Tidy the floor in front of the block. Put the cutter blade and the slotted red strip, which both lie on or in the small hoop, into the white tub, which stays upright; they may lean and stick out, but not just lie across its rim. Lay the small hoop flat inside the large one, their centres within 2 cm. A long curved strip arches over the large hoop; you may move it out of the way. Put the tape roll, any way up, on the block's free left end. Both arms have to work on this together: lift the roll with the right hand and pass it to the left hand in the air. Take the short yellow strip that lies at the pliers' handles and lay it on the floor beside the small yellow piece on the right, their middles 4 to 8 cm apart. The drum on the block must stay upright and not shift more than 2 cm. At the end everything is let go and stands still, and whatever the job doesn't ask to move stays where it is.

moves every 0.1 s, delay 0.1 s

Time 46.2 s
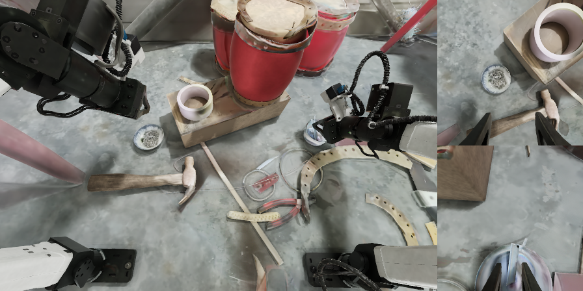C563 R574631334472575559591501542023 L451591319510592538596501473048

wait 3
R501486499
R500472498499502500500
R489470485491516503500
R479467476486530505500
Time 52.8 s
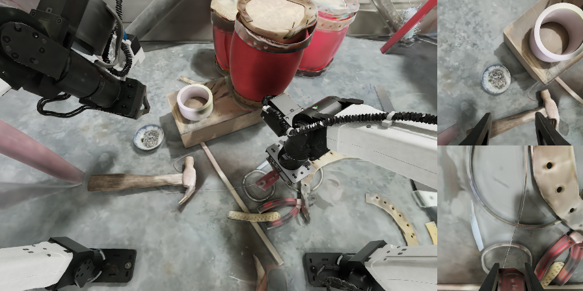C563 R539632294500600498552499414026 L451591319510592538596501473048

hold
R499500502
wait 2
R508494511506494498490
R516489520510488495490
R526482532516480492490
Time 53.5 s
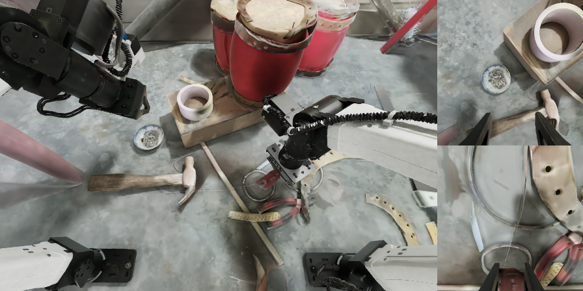C563 R542632295502600501554500416026 L452591319510592538596501473048

R530476540520473490490
R533475546523469488490
R533475550525467487490
R533477551525466486490
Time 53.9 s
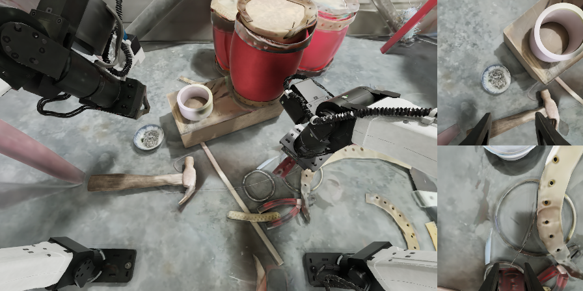C563 R552624307508598520572508431026 L452591319510592538596501473048

R534480550525465485490
R534484550524464484490
R533485552525464484490
R531485555526463484490
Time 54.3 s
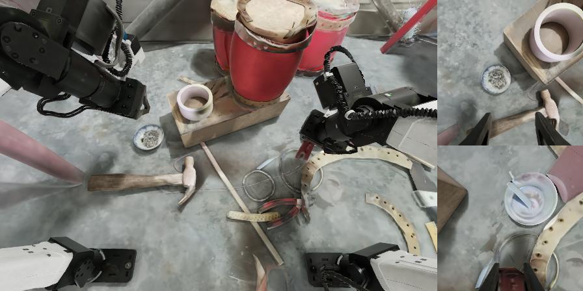C563 R565619319512590542589509456026 L452591319510592538596501473048

R528485557527462485490
R521486555526464488490
R514486553526465490490
R501488541520473493490
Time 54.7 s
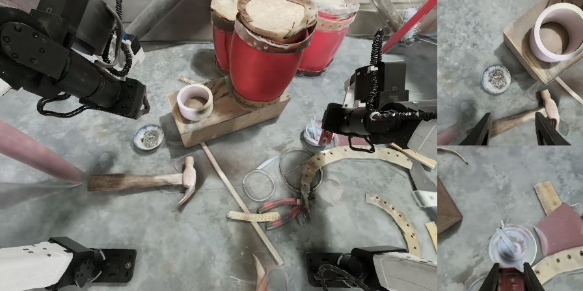C563 R579617331510579560598502482026 L452591319510592538596501473048

R492493529515480496490
R487497519510486499490
R487500514507489501490
R488502511506492501490
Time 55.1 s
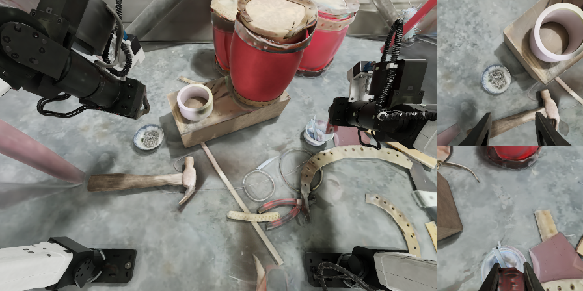C563 R580614336506574567600498494026 L452591319510592538596501473048

R489503510505493502490
R492501509505495502490
R494497509505497501490
R497494508505499501490
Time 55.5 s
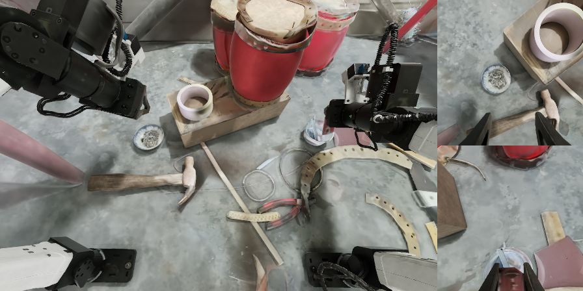C563 R577616337501573568600500499026 L452591319510592538596501473048

R498495505504500500490
R499498502
hold
hold
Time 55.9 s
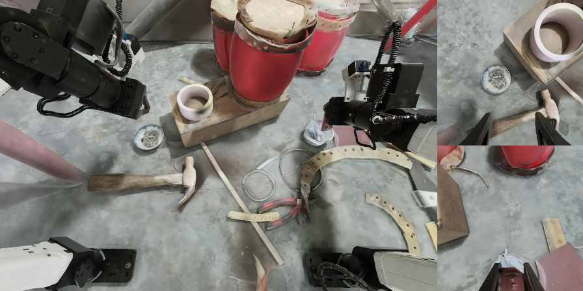C563 R577615338501571571600500499026 L452591319510592538596501473048

hold
hold
hold
hold
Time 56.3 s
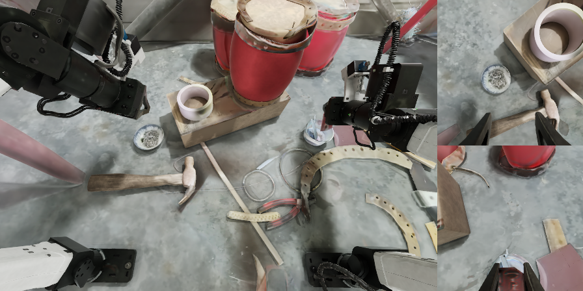C563 R577615338500571571600500500026 L452591319510592538596501473048

hold
R499509498
R497518496
R497527496
R499530499
R501525504
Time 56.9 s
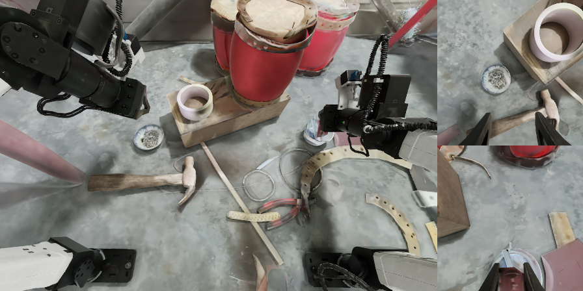C563 R575622336499572569600500501026 L452591319510592538596501473048

R502517506503502500490
R502507507503502500490
R502501506503502500490
R502498505503502500490
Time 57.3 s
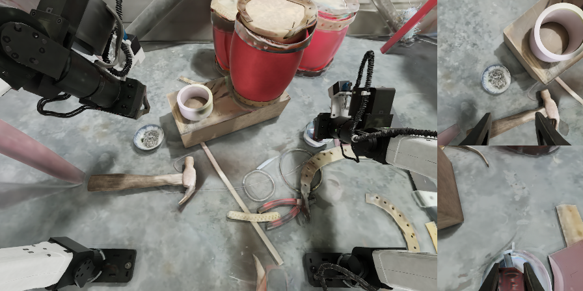C563 R575628336499572569600500501026 L452591319510592538596501473048

R502499504
R502500502501502500514
R503501502500502500513
R502501501500502500509
